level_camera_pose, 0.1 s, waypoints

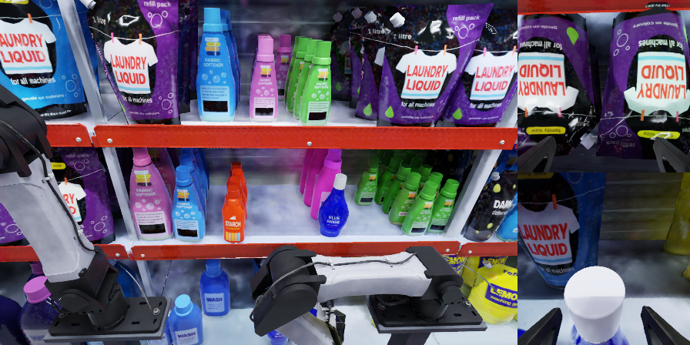R 171 718 477, -4 24 97, 100 2 4, 78. L -562 294 418, -1 56 83, -100 0 -1, 92. Camera 519, 1 49 87, 100 -1 0
R543679369496524597600502504078 L360573354499556583400500499092

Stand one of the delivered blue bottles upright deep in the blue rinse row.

R542679370495522598600503505078 L360573355
